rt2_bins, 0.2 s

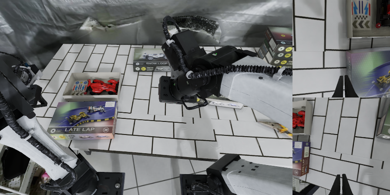R 229 -46 148, 45 25 -86, 9 -97 -23, 4. L 244 393 80, 35 -18 -92, -1 -98 19, 3. Camera -107 3 549, 63 3 -77, 3 -100 -2

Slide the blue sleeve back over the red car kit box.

0 125 150 122 131 127 140 246 119 132 127 120 120 127 245
